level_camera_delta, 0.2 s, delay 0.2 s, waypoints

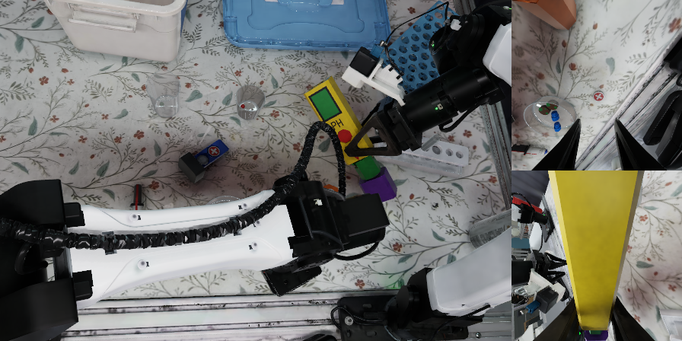R 214 568 259, -67 71 -21, 42 60 68, 35. L 99 636 98, 4 100 1, 49 -1 -87, 44. Camera 694, 11 93 35, 99 -11 0

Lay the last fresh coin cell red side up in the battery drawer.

R501500500500500500465 L511503504504498495499
